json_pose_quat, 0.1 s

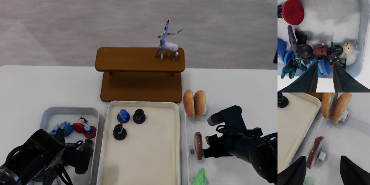R 294 -175 183, 51 24 -83, 42 -91 -1, 42. L 227 257 126, 17 20 -97, -98 10 -15, 19. Camera 5 -12 866, 52 7 -85, 6 -100 -4
{"right": {"position": [0.294, -0.175, 0.183], "rotation": [0.068, -0.934, -0.202, -0.287], "gripper": 0.042}, "left": {"position": [0.227, 0.257, 0.126], "rotation": [0.130, -0.671, 0.730, 0.017], "gripper": 0.019}}

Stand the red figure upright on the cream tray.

{"right": {"rotation": [0.068, -0.934, -0.201, -0.287], "gripper": 0.043}, "left": {"position": [0.222, 0.264, 0.122], "rotation": [0.132, -0.668, 0.731, 0.037], "gripper": 0.018}}
